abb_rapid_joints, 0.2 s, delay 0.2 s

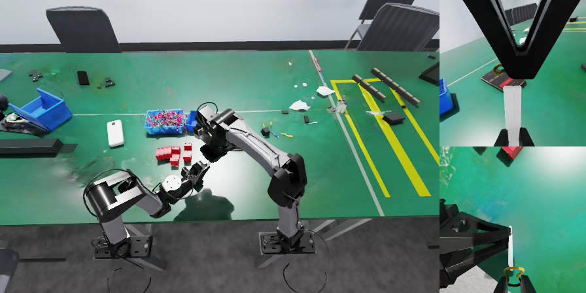R joints 42 109 108 -79 -6 1, 280 -33 185, 4 18 -98, 66 -75 -12, 14. L joints -53 103 23 74 -9 9, 275 -6 119, 71 -69 -13, -70 -69 -18, 11. Camera -164 -46 989, 52 -2 -85, -3 -100 0
T_ROB_R: MoveAbsJ [42.2,109.2,107.7,-79.0,-5.7,1.4], vmax, fine, tool0;
T_ROB_R: g_MoveTo 13.6;
T_ROB_L: MoveAbsJ [-52.6,103.5,22.7,74.1,-8.7,8.5], vmax, fine, tool0;
T_ROB_L: g_MoveTo 11.5;

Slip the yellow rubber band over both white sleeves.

T_ROB_R: MoveAbsJ [42.5,110.4,107.9,-78.9,-5.7,1.8], vmax, fine, tool0;
T_ROB_R: g_MoveTo 11.0;
T_ROB_L: MoveAbsJ [-52.7,103.1,23.0,73.7,-8.9,8.5], vmax, fine, tool0;
T_ROB_L: g_MoveTo 8.4;
